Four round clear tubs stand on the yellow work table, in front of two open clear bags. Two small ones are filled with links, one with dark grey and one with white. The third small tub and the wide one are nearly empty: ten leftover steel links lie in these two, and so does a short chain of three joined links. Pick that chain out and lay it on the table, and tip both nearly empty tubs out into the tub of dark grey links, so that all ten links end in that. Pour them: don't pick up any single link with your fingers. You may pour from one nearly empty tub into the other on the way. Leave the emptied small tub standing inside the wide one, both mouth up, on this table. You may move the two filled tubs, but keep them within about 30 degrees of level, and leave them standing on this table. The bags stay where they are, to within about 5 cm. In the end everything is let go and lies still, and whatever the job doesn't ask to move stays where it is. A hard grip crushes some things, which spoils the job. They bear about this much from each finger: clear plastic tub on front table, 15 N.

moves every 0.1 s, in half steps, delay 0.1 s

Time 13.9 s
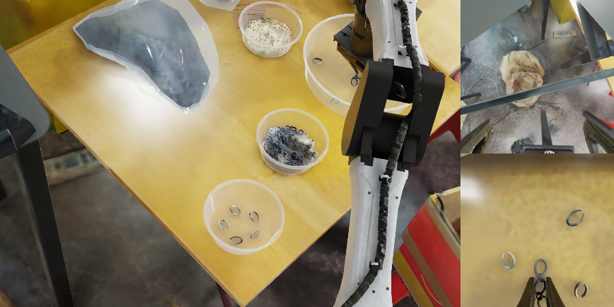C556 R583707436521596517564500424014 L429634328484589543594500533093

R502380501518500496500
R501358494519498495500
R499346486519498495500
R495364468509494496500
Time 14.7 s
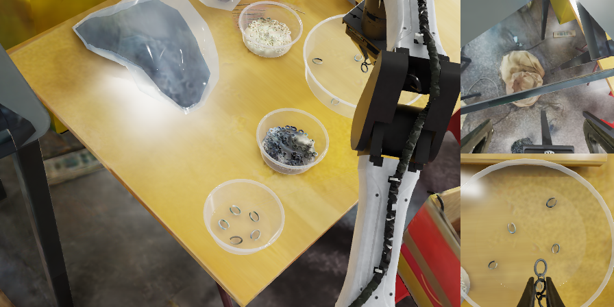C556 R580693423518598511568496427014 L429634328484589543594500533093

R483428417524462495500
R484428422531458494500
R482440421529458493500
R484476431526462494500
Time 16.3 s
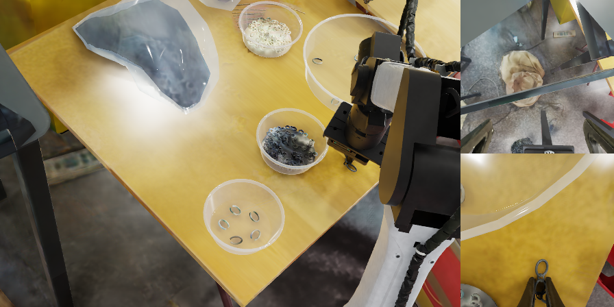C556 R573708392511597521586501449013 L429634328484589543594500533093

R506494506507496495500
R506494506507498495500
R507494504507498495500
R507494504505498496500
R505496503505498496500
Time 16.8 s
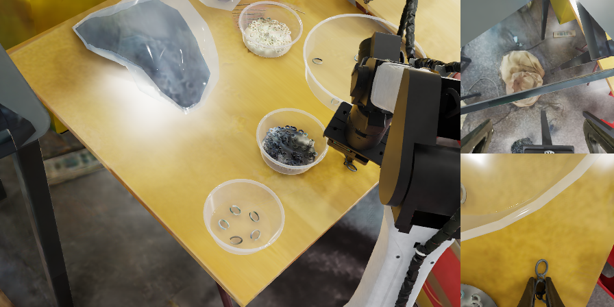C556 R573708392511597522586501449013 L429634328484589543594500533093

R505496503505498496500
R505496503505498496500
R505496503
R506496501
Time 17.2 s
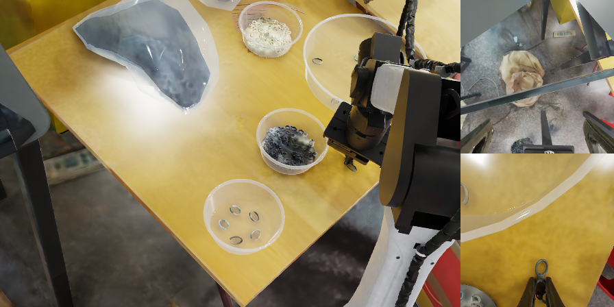C556 R573708392512597523587501450013 L429634328484589543594500533093

R504496500
R503496499
R503496499
R503496499
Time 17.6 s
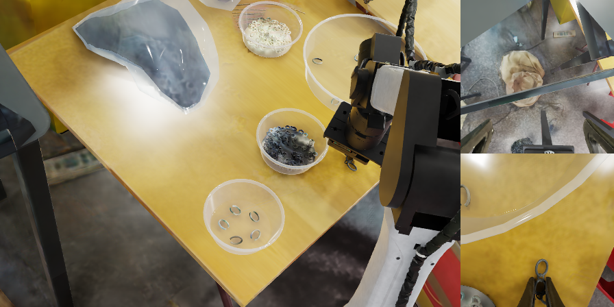C556 R573708393512596524587501451013 L429634328484589543594500533093

R501496498
R501496498
R501496498
R501496498
R501496498
R501496498
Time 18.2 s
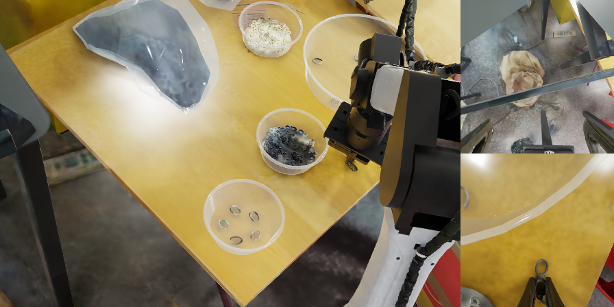C556 R574708393513596524587500450013 L429634328484589543594500533093

R499496497
R498496499
R498496499499500502527
R498496499499500502527
R500496500500500500516
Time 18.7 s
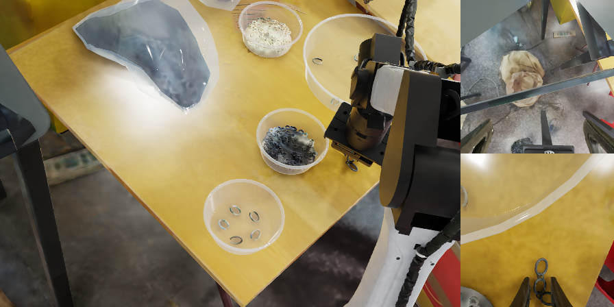C556 R574708392513596523587500450039 L429634328484589543594500533093

R499498502
R500496504
R500496504
R500484504
R500472504
R499448506
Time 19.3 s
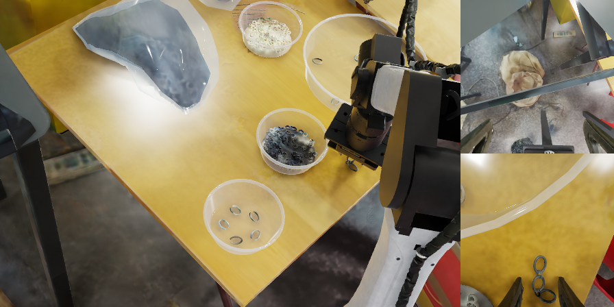C556 R574707391513597522587500450039 L429634328484589543594500533093

R500428509
R502400513
R502386508
R525394525508494502500
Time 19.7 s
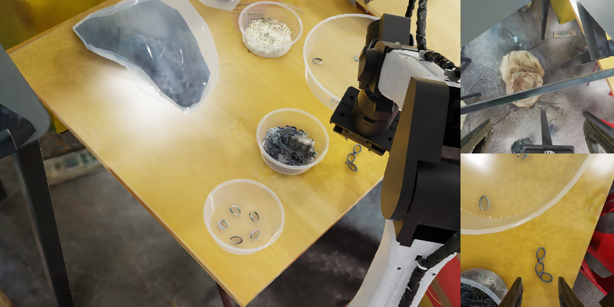C556 R574692395514595526587501451039 L429634328484589543594500533093

R547412543512490502500
R572452564519484504500
R579482584523478504500
R578510602525472505500
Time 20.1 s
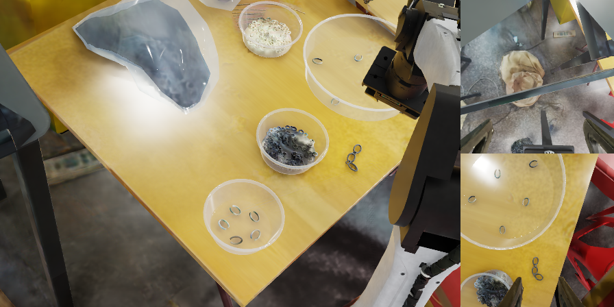C556 R586680402514592536588506452039 L429634328484589543594500533093

R578520615529468505500
R575516623535466504500
R575512627539468504500
R563522616534472501500
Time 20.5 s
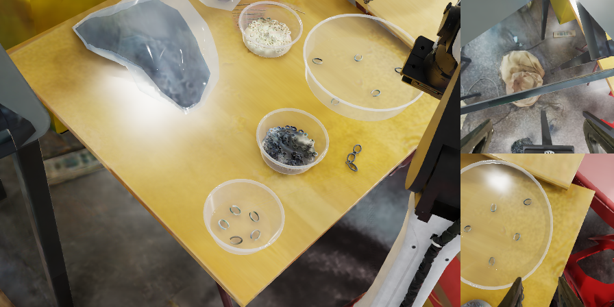C556 R602685417507587548592513464039 L429634328484589543594500533093

R550534602529476502500
R530536577521480503500
R520530562517484503500
R507516545513488501500
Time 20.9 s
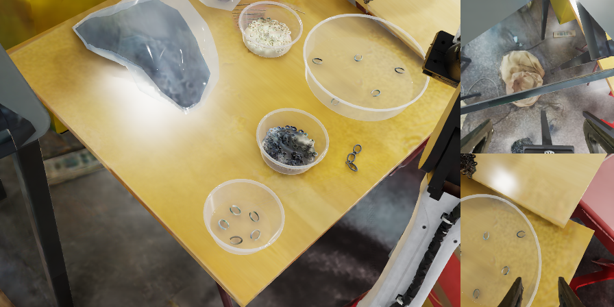C556 R608690425504584554594515470039 L429634328484589543594500533093

R502506538513490501500
R499504530511494501500
R499504527508494502500
R498506524508494502500
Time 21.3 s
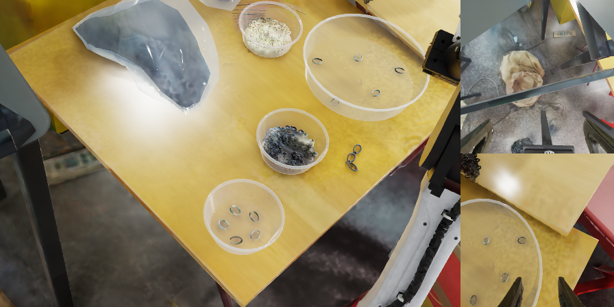C556 R609690427503583556595516472039 L429634328484589543594500533093

R499508522508496502500
R497512517505496503500
R499510511
R499504506
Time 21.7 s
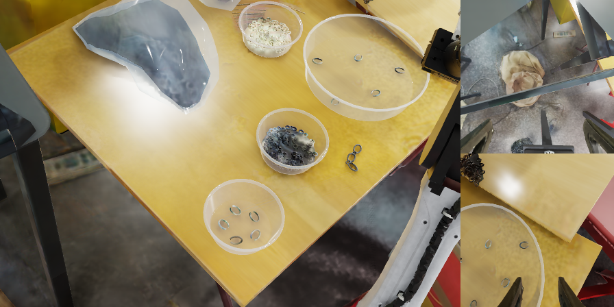C556 R608691429501582558595517474039 L429634328484589543594500533093

R500496504
R501492503
R502494501
hold
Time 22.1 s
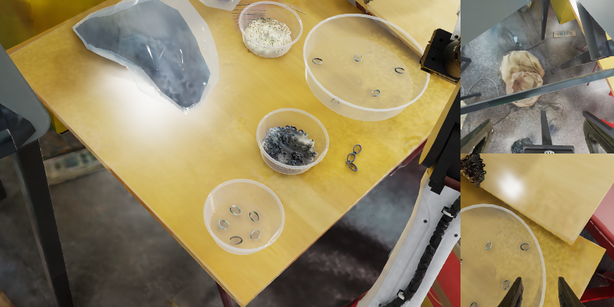C556 R608691430500581559595518475039 L429634328484589543594500533093

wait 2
R502500508
R503500515
R500522516
R494552506
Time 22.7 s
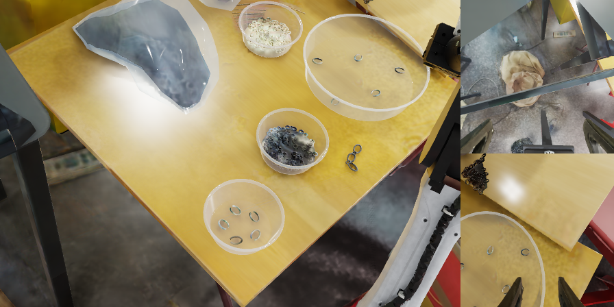C556 R610689433502579561595517475039 L429634328484589543594500533093

R490572497492502502500
R489576496495502502500
R487566495
R488554498
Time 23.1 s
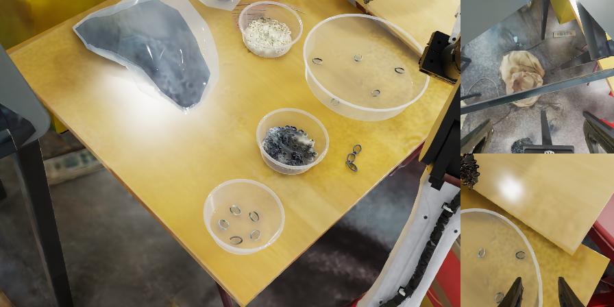C556 R609697432501580560595518475039 L429634328484589543594500533093

R488542500
R489540499
R491536495495502502495
R491534492495502502495
